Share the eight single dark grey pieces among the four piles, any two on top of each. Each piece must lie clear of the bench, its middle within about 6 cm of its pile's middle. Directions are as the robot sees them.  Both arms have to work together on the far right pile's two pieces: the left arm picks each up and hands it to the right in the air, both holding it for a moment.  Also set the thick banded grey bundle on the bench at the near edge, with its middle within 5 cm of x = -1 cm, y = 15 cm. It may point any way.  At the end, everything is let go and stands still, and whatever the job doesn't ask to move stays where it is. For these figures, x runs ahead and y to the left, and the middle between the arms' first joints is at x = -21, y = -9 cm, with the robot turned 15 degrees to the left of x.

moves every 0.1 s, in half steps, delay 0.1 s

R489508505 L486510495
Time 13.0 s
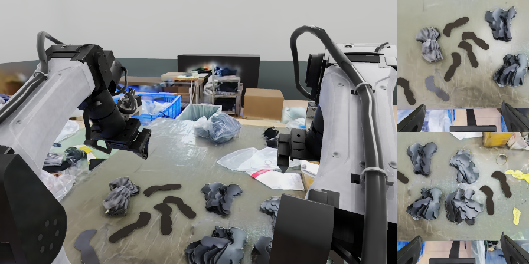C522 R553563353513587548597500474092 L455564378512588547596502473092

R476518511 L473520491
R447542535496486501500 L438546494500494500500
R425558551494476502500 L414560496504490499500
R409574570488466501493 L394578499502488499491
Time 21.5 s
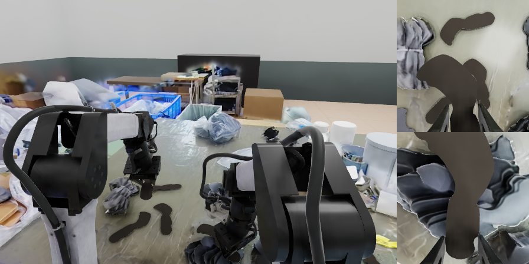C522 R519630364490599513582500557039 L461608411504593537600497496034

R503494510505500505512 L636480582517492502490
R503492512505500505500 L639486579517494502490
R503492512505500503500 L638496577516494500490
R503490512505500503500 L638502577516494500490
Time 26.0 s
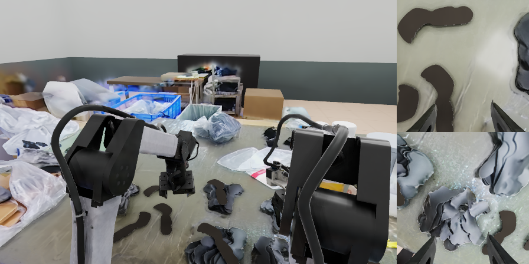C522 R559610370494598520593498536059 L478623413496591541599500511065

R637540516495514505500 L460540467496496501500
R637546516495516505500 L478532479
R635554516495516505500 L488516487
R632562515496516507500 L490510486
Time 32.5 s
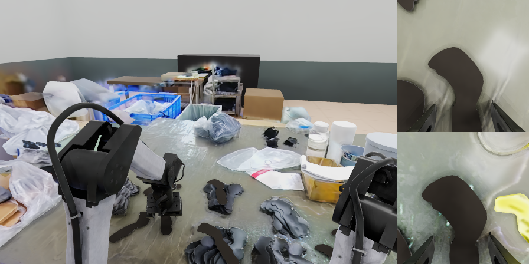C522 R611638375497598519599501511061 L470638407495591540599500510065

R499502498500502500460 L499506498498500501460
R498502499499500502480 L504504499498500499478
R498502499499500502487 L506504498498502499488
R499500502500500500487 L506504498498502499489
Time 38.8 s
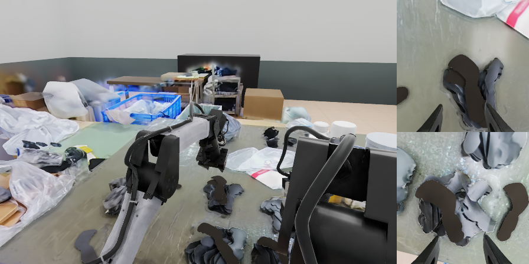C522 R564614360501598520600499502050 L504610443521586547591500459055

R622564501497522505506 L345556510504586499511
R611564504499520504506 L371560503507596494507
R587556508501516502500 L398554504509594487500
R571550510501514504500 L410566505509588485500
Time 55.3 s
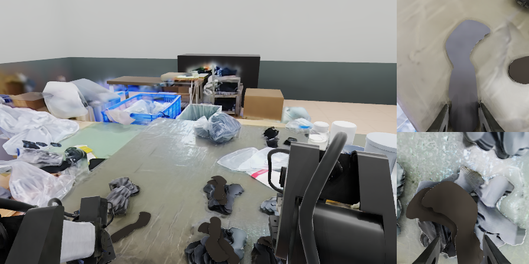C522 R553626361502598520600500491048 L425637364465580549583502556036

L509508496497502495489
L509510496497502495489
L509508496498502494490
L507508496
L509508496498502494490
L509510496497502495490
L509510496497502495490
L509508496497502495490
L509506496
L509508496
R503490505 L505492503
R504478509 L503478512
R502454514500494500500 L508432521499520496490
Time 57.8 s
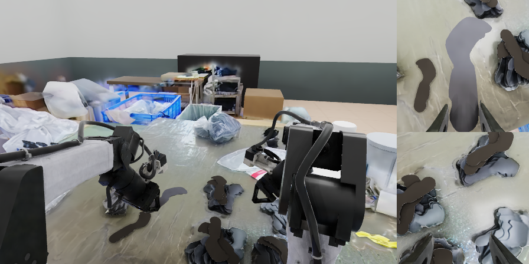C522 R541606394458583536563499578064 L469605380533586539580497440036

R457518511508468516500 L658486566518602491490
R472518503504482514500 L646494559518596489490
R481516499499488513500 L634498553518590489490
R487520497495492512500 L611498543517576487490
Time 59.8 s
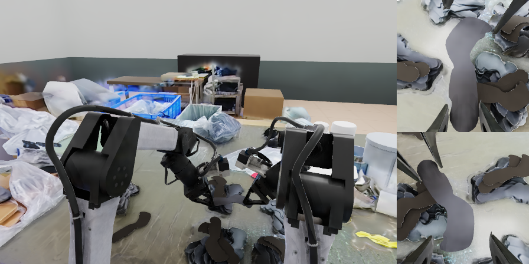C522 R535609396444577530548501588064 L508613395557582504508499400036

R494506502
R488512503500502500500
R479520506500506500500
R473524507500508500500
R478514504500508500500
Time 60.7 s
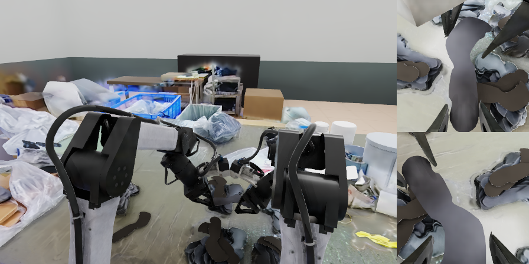C522 R530618397444577530551504586064 L508613395557582504508499400036

R503476503505502495465
R503476503507502494484
R503476503507502494487
R503478503507500496487
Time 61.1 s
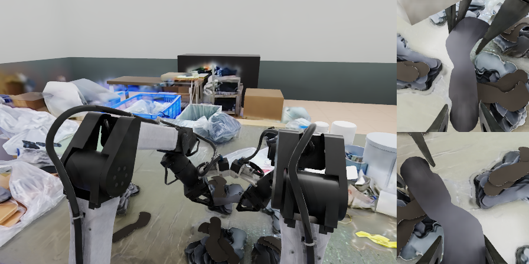C522 R530618397445578530552504585043 L508613395558582504508499400036

R501480502506500498487 L498504501
R497486503 L496506499
R497486503 L496508499
R497488503504498501490 L494508500
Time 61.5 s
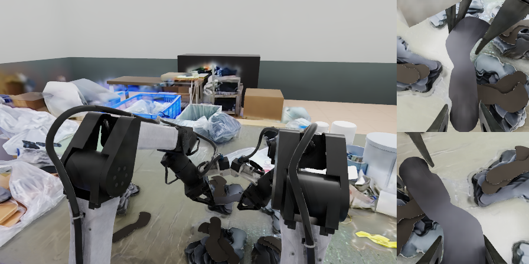C522 R530616397447579531553502585043 L508612395559581504508499400036

R497488503505498503490 L494508500
R497488503505498503490 L494508500
R495490503505498503490 L496506499
R497490503 L496506499
R496492501 L495506497
R496492501 L495506497
R496492501 L495506497
R496494501 L495506497
R496494501 L495506497
R496494501 L495506497
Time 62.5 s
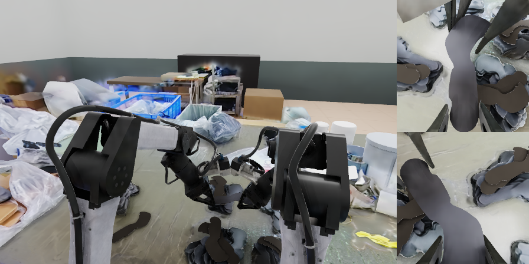C522 R530616397447578532553502585043 L508612395559581504508499400036

R496496501 L495506497
R496496501 L497506497
R498496501 L497506497
L497506497500500500522
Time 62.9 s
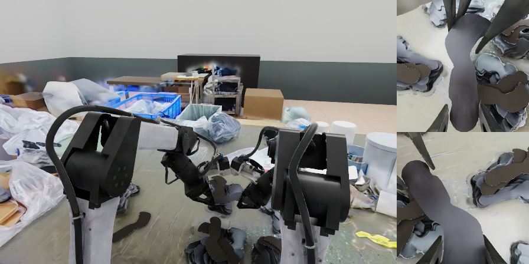C522 R530616397446578532553501585043 L508612395558581504508499400036

L497504497500500500522
R504506499 L500500500499502498514
R512528497488504495490 L509488502500502494500
R512534497486506493490 L511486501500502492500
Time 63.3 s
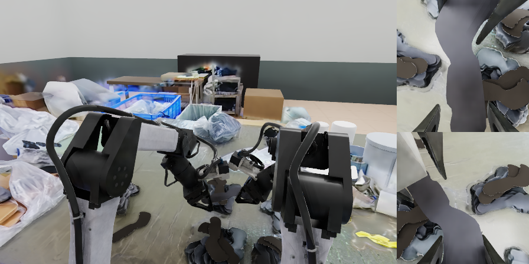C522 R528611398443574536550497586041 L507615395555584504509499400056

R512532499488506493490 L511486501500502492500
R512532499488506493490 L496482499500502494500
R510530499488504495490 L481478499500500494500
R523524502491508496490 L434476495502486499500
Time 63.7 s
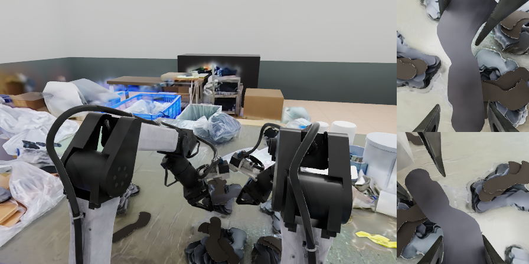C522 R529613397445576534551499586041 L506615394556583503509498400056

R536512505497510497490 L392476489503472503500
R578504514500532500490 L356482478502460508505
R618502523500554500490 L342492476501454512505
R653512530499576502490 L338510473498450515507
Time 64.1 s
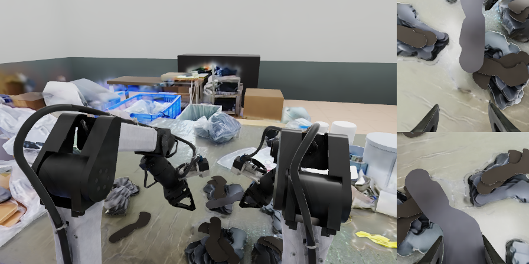C522 R535615399448577537556498583041 L489613393553584512525498403059

R662524525493586506490 L337522471496448516505
R652540518490588511490 L337532471494448516505
R644556512487588514490 L340536472494448516500
R621570505485580514490 L357542476496454516500
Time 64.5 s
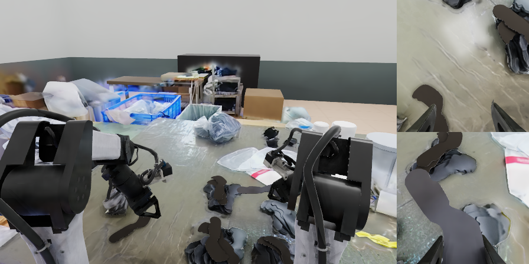C522 R561615407469575559584492554041 L462617389542588523553497415067

R604576501485574514490 L374546476495458514500
R571578496487558514490 L404546480495466512500
R549580489490546511490 L425548483494472510500
R530566488490530509490 L456542489493482506500
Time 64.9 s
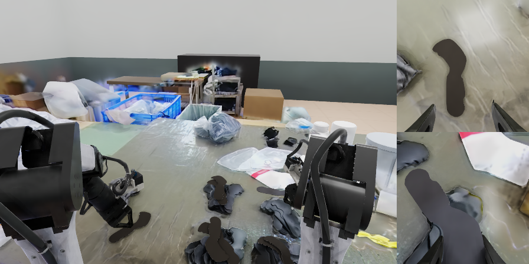C522 R575624411487575565597495525041 L442624388531590531571500430067

R521554486492520508490 L473542491491488504500
R518534489495514505519 L487530491492492502500
R513520488497510503519 L491520490494494502500
R511518487497508503512 L493514487494496502500
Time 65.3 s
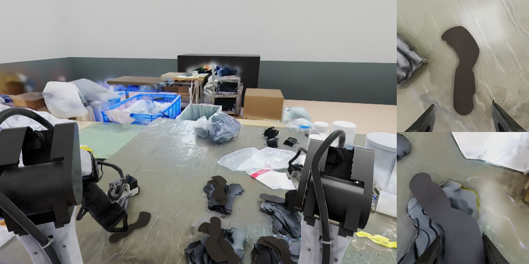C522 R577630411490576564598498517053 L438628388527591531575501433067

R511516487497508503500 L493512489
R511516487497506503500 L493512489
R511516487497506503500 L493512489
R509514487497506503500 L495510489
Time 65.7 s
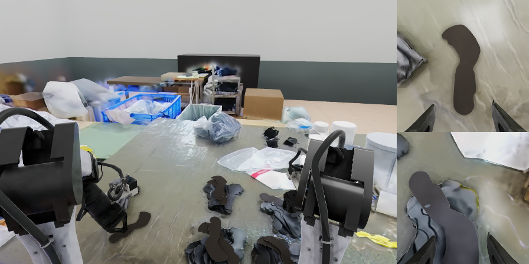C522 R577631411491577564599498516059 L438629388527591531575500434067

R508512490 L498508492
R503506495 L499504496
hold
hold
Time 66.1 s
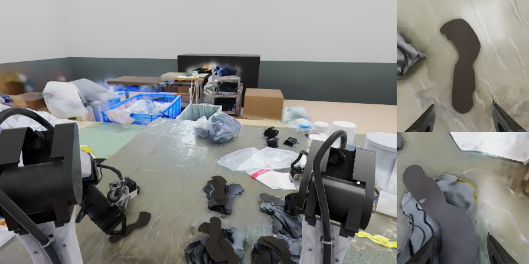C522 R578632409491577563599500514059 L437630387526592530576500435067

hold
L497512497500498500500
L494524493500496500500
L496532491
L499530488
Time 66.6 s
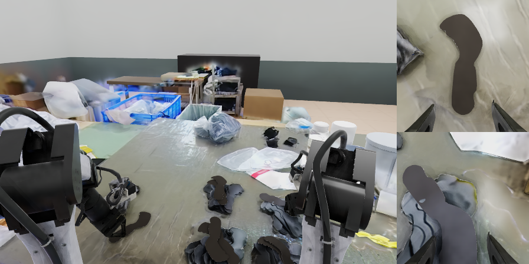C522 R578632409491577563599500514059 L437632386525592530576500436067

L500526494
L499522498
L501520502
L501518502
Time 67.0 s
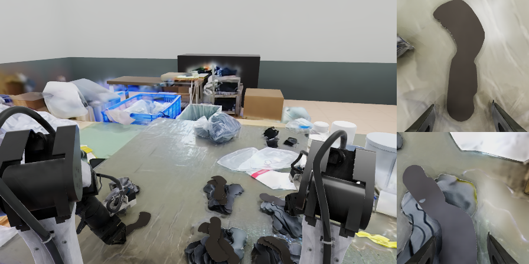C522 R578632409491577563599500514059 L436637385525592530577500436067

L501510502
L501510498
L503510495
L503510495
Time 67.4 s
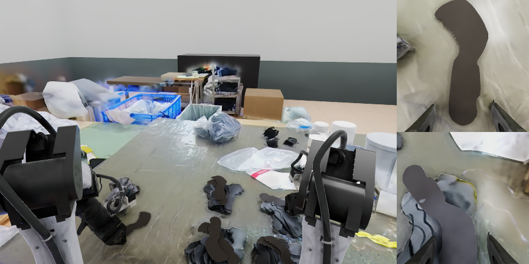C522 R578632409491577563599500514059 L436638386525592531577501436067

L503510495
L503510495
L503510495
L503510495
L503510495498500499460
L503510495498500499460
L502510491496500499477
L504510491496502499488
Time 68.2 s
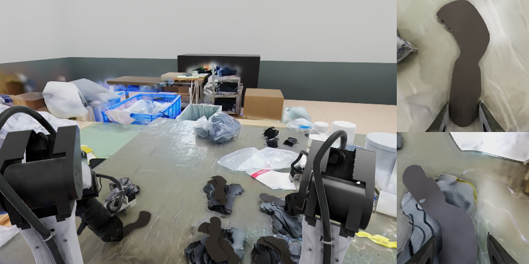C522 R578632409491577563599500514059 L436638386525591532577501436036

L504508491496502499488
L504508491496502499488
L504510491
L504510491
L504508491
L504510491
L504508491
L504508491
L504508491
L504508491
R504486507 L502494499
R506474513 L502478506
R508434516 L510434514498522499490
R512396524 L517392526502542501490
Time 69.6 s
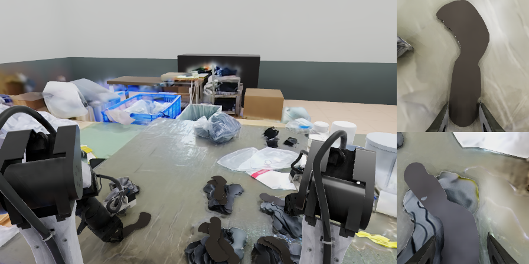C522 R578631408490579560599502514059 L437637383528593524576494436036

R495374512507502494500 L543356545515568502490
R477360498506506492500 L570344552523586502490
R439372473492534492500 L607360544524598498490
R409386462481558491500 L626378539524600496490
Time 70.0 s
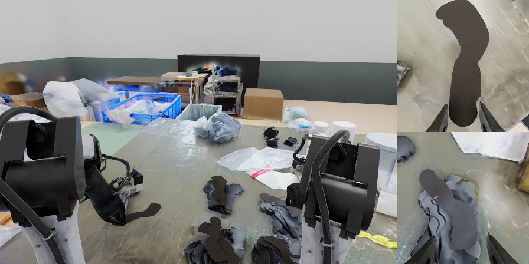C522 R576621406491582556599504510059 L444619385534593512554491416036

R383418450468576496500 L642410529519600495490
R387454439459590503500 L651432522519598493490
R401474437456602507500 L643466516516590492490
R410464447462606506500 L629490509514582492490
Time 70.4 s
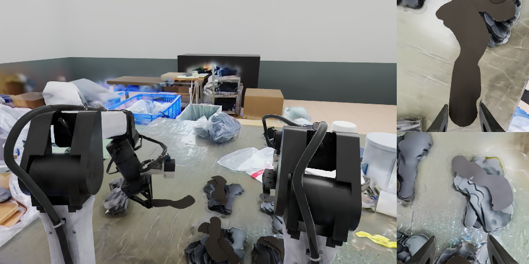C522 R552613393505596528597503475059 L469608387537593494499493400036

R408454464473608509506 L599510507513568493490
R401468468475608515506 L576520505512558491490
R390484467477606523500 L551512511512542491490
R382488469479606528500 L538504517512530491490
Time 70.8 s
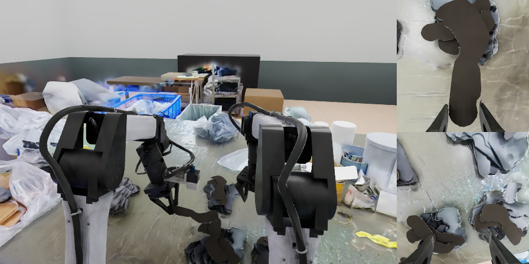C522 R535609384507600503574497433064 L481614386535592481470492405036

R379488474484598533500 L527490518513518493490
R381488480489592536500 L524480519513512493490
R393490487493576535500 L521474517513508493490
R405494486492564533500 L519474518513508493490
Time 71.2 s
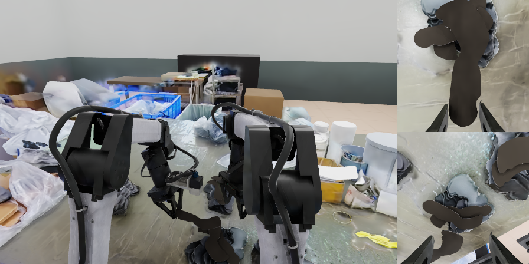C522 R520609380492600495542498409064 L482616386534592480465493407036

R429490490496544524500 L519474518513506493490
R445482496498530515500 L519474518513506493490
R462476498503516510500 L516478512509506494490
R475476498503508505500 L510484508505504495490
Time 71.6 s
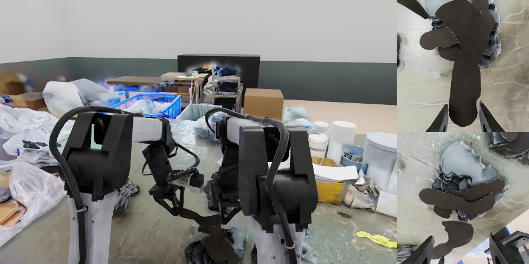C522 R512611378481598492521496402064 L484615387535592482463496407036

R481478499505504503500 L507490502
R485478498507502502500 L504496499
R485478500507500502500
R485478498505498503500
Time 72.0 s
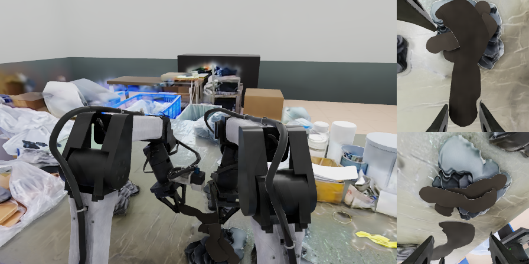C522 R510611379480598493518496402064 L485614388537592483462499408036

R489478497
R494482500
R496488501
R499494502
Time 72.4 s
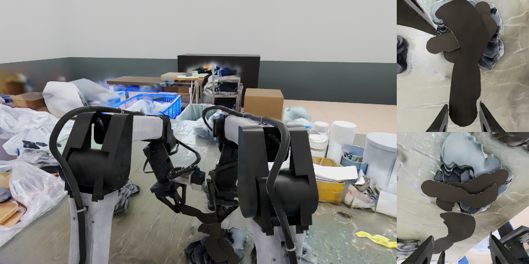C522 R509609378479598495518499402064 L485614388537591483462499408036

R499496502
hold
R501496502
hold
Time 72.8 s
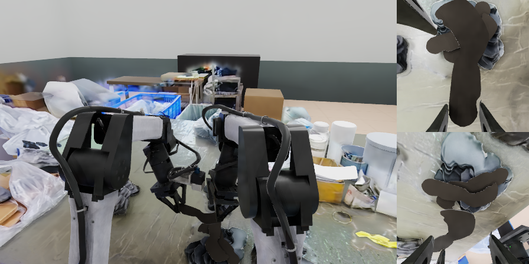C522 R509608378479598495518499402064 L485614388537591483462499408036

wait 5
R500514500
R498524499
R497542495499502498500
R494558487
